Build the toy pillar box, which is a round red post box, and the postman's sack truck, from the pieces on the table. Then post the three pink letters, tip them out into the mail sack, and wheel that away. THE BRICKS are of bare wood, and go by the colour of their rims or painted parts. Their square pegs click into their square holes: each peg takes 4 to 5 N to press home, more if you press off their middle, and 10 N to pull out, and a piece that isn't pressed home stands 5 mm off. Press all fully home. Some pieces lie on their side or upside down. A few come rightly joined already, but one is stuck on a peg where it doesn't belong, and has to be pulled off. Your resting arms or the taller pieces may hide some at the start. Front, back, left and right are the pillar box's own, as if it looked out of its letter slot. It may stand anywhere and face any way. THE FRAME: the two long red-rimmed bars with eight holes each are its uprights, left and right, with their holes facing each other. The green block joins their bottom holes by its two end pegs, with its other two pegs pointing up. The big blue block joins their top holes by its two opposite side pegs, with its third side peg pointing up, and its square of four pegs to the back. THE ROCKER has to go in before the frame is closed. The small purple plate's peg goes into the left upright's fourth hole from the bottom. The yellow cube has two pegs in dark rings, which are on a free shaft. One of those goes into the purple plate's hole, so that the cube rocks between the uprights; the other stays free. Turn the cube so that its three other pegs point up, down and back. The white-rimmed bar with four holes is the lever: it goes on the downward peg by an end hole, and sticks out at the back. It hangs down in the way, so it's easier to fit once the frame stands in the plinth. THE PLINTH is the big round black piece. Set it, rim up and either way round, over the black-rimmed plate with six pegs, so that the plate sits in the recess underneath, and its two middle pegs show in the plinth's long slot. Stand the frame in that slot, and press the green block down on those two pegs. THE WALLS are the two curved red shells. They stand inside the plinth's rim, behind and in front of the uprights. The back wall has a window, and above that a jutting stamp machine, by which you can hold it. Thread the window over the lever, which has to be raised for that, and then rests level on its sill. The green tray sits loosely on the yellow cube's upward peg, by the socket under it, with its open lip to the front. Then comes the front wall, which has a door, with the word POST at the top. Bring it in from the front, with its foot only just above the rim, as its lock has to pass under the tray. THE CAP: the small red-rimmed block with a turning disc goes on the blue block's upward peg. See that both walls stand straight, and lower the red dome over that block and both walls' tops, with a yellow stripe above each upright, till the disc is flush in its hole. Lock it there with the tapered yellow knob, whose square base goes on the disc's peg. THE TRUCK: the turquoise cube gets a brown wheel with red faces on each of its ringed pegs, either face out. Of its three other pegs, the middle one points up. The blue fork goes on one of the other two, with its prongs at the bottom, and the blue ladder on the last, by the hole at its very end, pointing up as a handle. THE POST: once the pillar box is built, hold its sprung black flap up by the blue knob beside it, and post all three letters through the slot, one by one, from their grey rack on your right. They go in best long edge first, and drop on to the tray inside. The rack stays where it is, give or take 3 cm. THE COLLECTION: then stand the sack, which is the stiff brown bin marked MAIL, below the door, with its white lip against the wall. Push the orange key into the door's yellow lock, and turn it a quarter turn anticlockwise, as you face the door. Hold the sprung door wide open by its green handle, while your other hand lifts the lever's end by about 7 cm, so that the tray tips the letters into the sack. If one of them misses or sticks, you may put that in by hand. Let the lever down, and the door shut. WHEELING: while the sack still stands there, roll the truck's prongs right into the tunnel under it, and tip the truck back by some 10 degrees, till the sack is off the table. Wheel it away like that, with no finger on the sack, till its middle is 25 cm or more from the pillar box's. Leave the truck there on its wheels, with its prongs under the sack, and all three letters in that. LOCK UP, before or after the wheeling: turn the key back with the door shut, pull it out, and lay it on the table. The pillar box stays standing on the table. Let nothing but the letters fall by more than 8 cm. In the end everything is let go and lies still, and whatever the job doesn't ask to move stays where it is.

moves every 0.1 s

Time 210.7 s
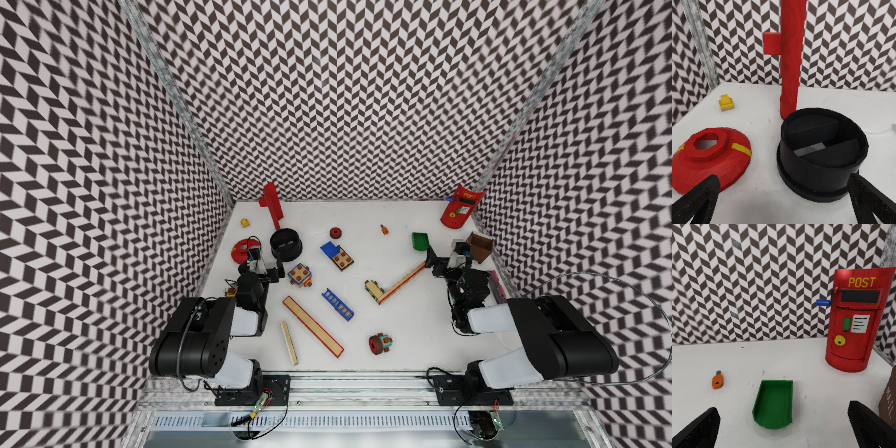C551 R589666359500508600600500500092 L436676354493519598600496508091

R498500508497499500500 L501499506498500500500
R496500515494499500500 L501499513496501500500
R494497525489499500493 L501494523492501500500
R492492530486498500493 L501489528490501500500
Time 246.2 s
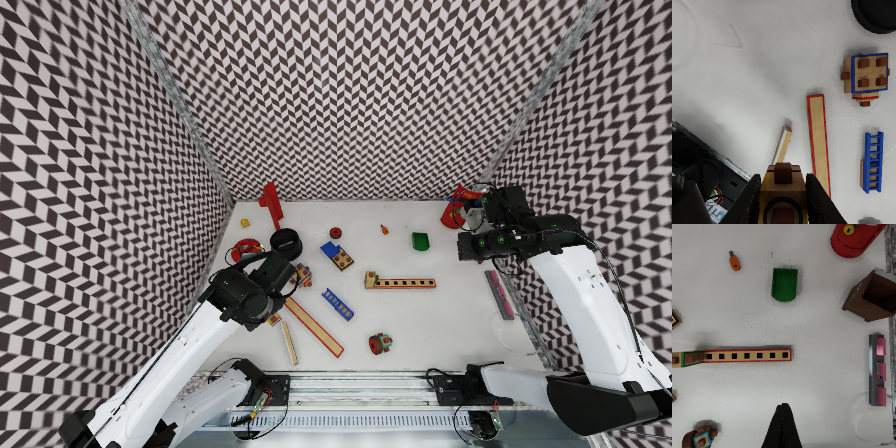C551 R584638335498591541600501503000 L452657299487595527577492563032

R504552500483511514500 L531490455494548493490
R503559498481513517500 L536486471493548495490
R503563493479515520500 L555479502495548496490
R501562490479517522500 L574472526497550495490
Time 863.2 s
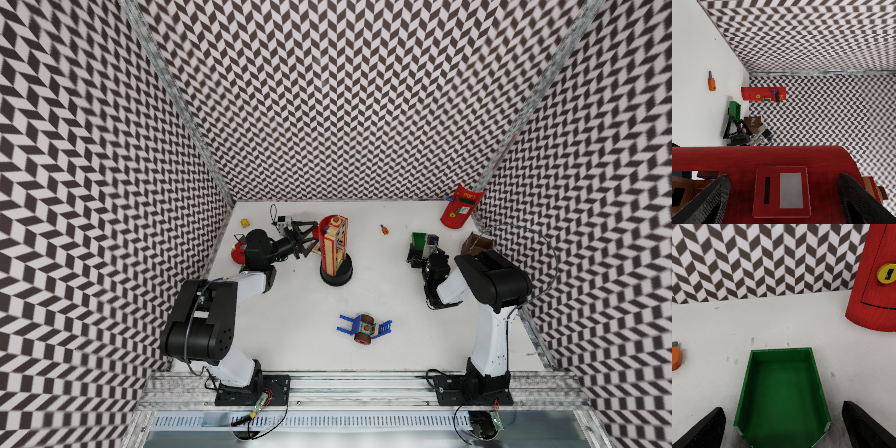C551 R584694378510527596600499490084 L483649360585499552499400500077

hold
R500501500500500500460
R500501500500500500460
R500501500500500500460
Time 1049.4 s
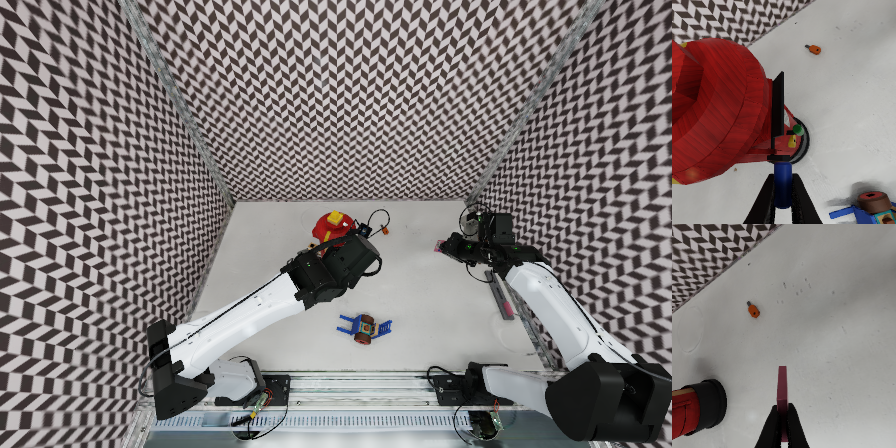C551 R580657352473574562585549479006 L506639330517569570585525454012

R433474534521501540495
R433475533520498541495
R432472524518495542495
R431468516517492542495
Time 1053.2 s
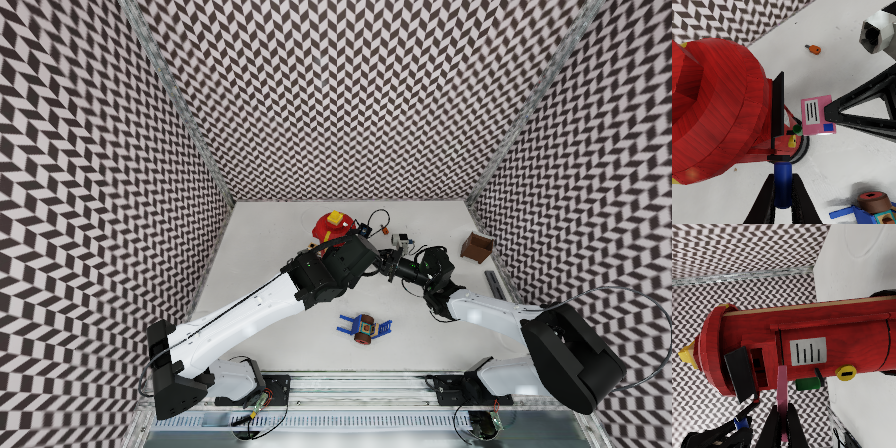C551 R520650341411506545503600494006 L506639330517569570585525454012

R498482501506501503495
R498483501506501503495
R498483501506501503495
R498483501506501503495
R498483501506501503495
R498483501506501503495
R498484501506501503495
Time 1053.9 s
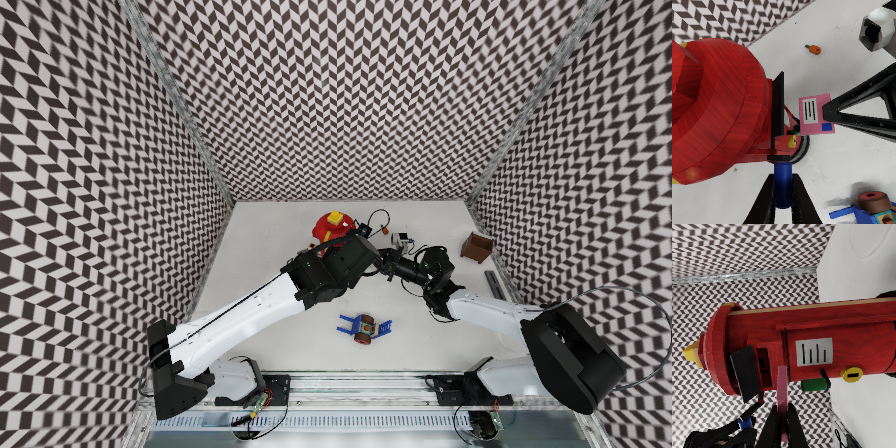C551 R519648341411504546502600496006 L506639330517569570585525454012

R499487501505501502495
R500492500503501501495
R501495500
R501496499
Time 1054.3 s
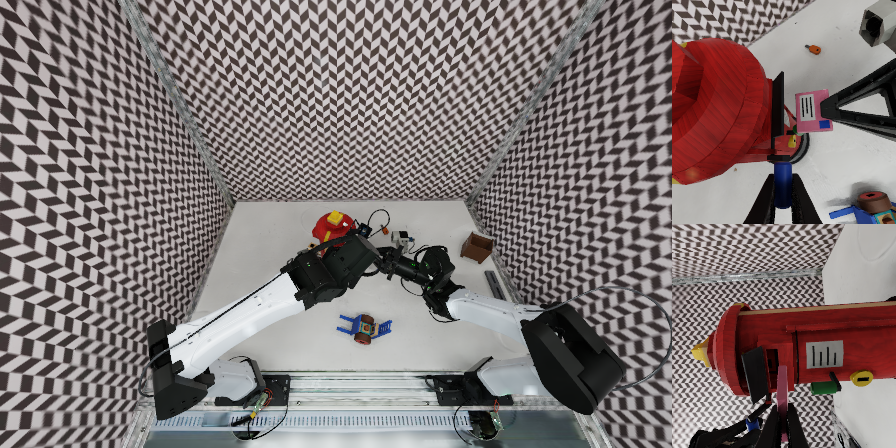C551 R519647341411502546501600498006 L506639330517569570585525454012

R501496499
R500497500
R499499500500500500495
R499498501
R498497501501500500495
R497495502501501501495
R497495502502501501495
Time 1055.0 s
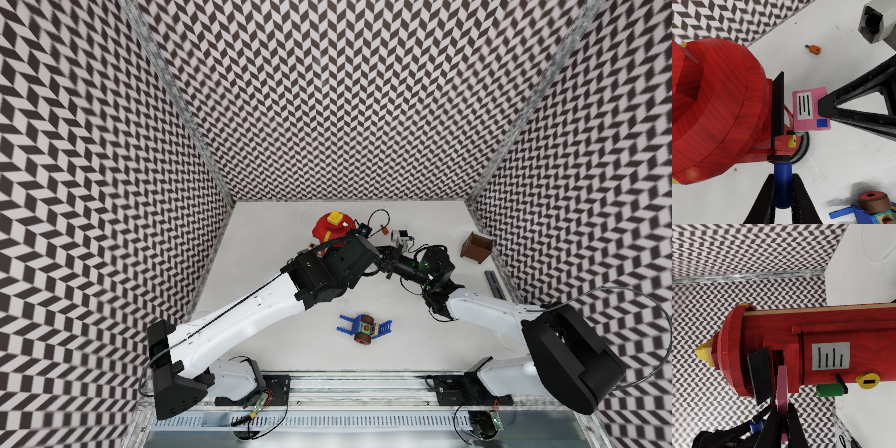C551 R518645341412501547500600499006 L506639330517569570585525454012

R496496503
R496498504
R496500504
R496502503
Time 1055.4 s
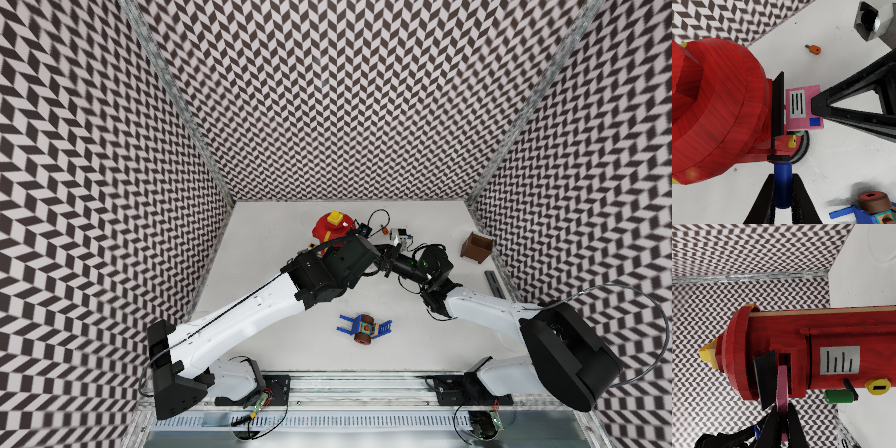C551 R517644342412499547499600500006 L506639330517569570585525454012

R497502502
R497501502
R498501502
R499501501
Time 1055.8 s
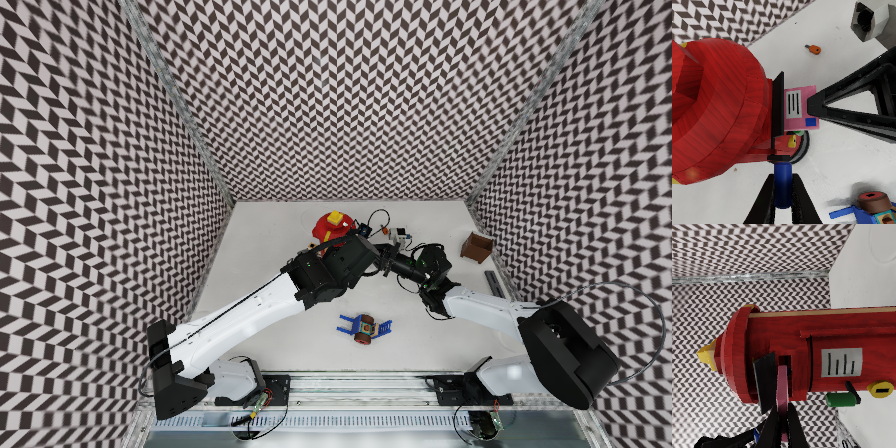C551 R517644343412499547499600500006 L506639330517569570585525454012

R499502501
R499502501
R499502500
R499502501
R499502500
R500502501
R500502501
R499502501
R500502501
R500502501
R499502500
R500502501
R500502501
R500502500
R500502501
R500502501
hold
R500502500
R500502500
hold
R499502500
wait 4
R500501501
R499500501
hold
R498499502
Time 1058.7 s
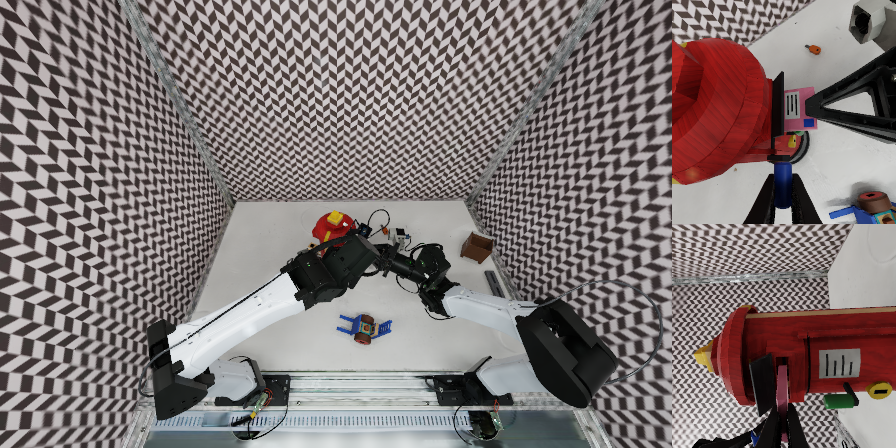C551 R516645343412500547500600500006 L506639330517569570585525454012

R498500502
R498500502
hold
hold
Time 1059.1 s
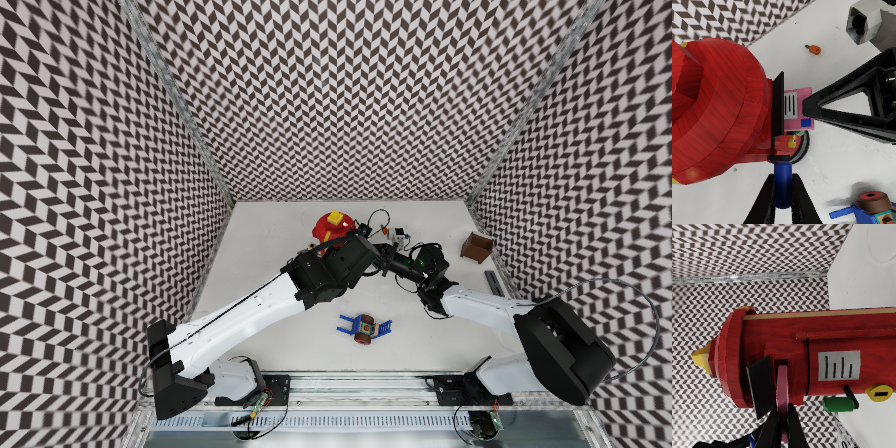C551 R516645343412500547500600500006 L506639330517569570585525454012

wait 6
R498500501
R497500501
R496500502
R496500502
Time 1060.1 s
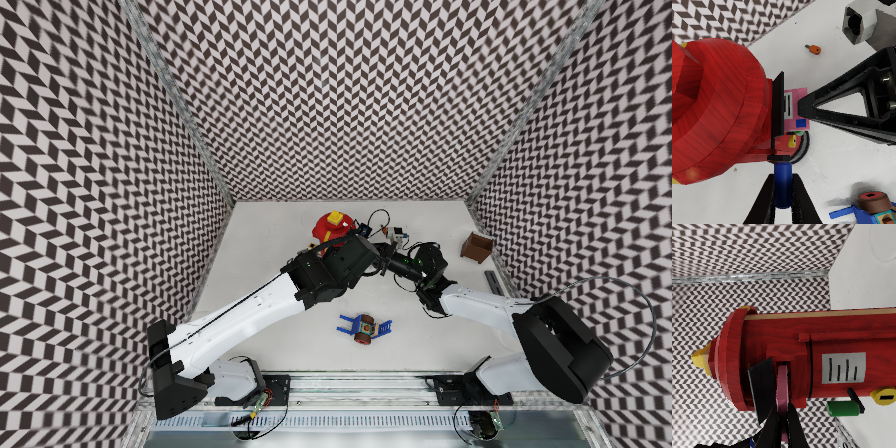C551 R514644344412500547500600500006 L506639330517569570585525454012

R497500502
R497500502
R498501501
hold
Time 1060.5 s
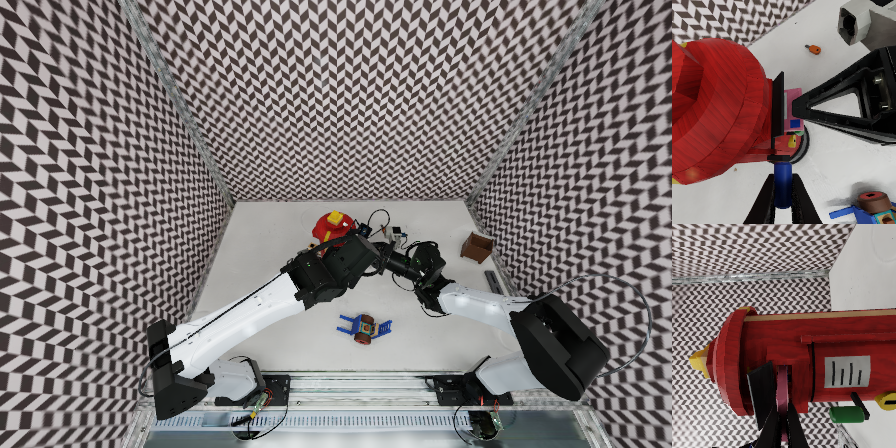C551 R513644344412499547499600500006 L506639330517569570585525454012

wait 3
R499501501
R498500502
R495500503
R494500504500501500495
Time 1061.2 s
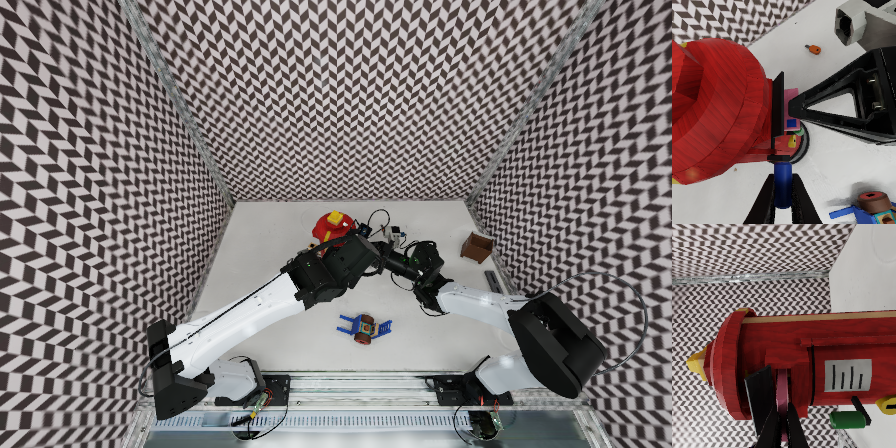C551 R512644345412500547500600500006 L506639330517569570585525454012

R494501504
R494501504
R496500504
R496500503
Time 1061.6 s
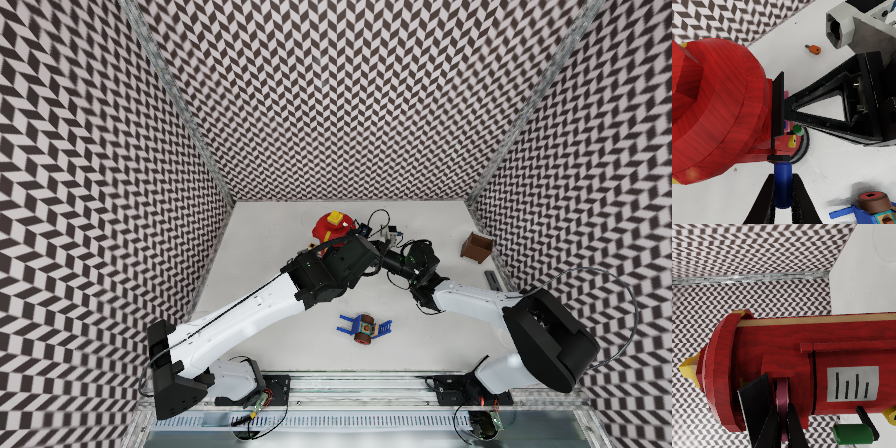C551 R510645346412500548500600500006 L506639330517569570585525454012

R498500502
hold
hold
hold
R500500500500501501514
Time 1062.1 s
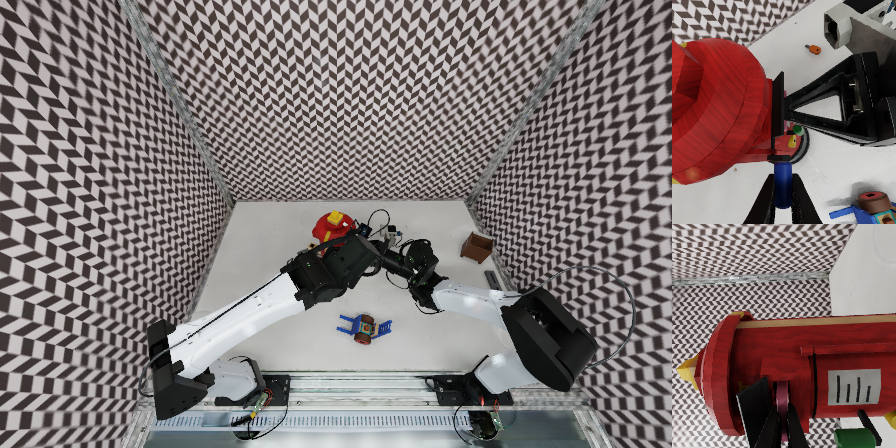C551 R510645346412500548500600500007 L506639330517569570585525454012

R500500500500501500507
hold
hold
R501499500
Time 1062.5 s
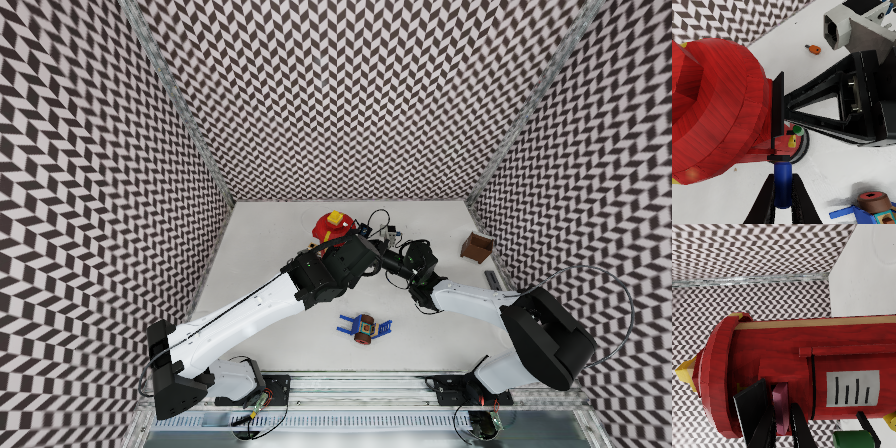C551 R510645346413500549500600500013 L506639330517569570585525454012

R502499500
R503499500
R504499500
R507499498500500501506
R509499497500500501506
R512499495
R514497492
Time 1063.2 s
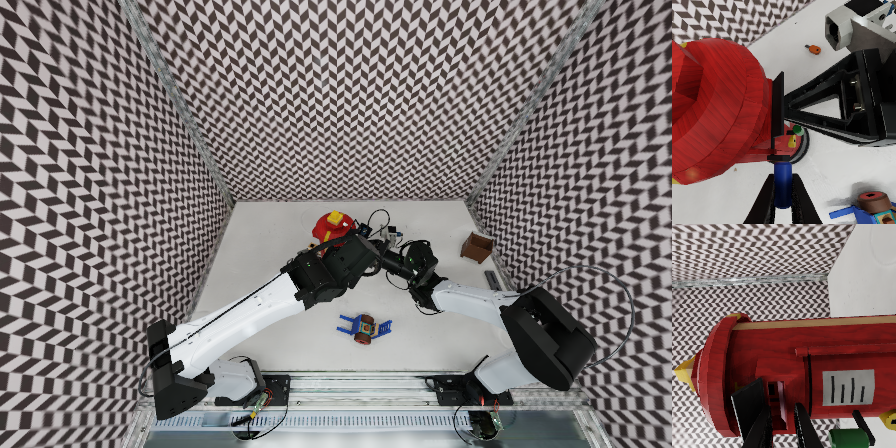C551 R511646346413500549500600500018 L506639330517569570585525454012

R512498493
R511497492
R511498491
R513500490
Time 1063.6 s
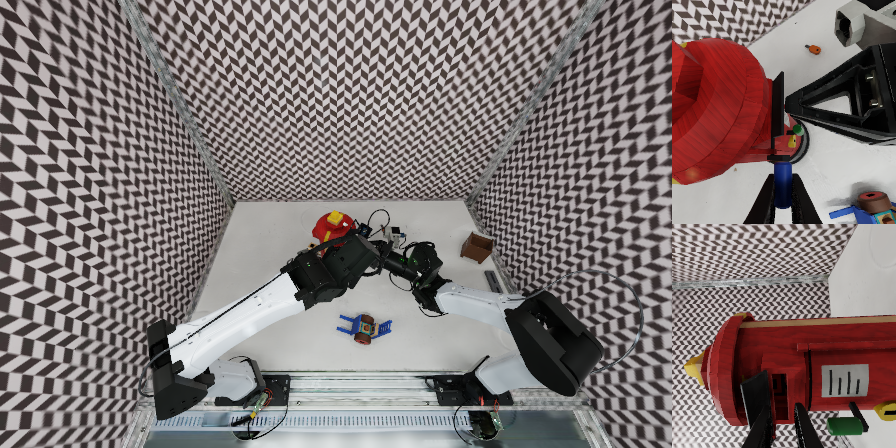C551 R513645345413499550500600500018 L506639330517569570585525454012

R514499490
R513500491
R510500492
R507501493
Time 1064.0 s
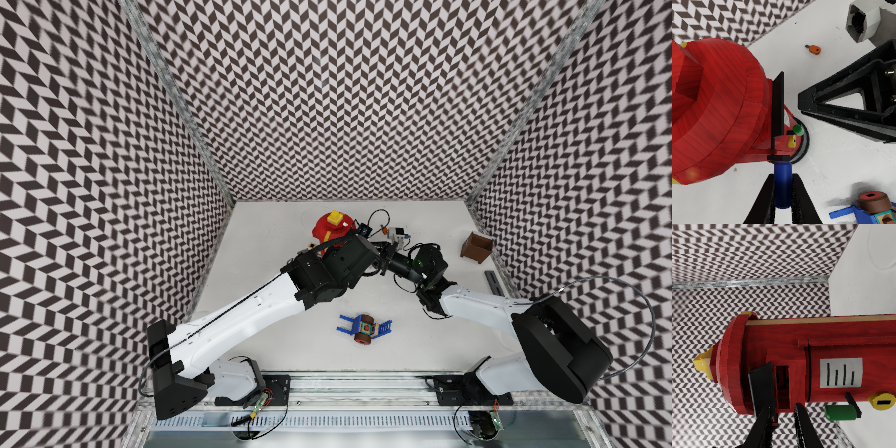C551 R516645344413499550499600501018 L506639330517569570585525454012

R505501494
R505501494
R505501494
R505501494
R505501494
R505500494
R505500494
R504500496
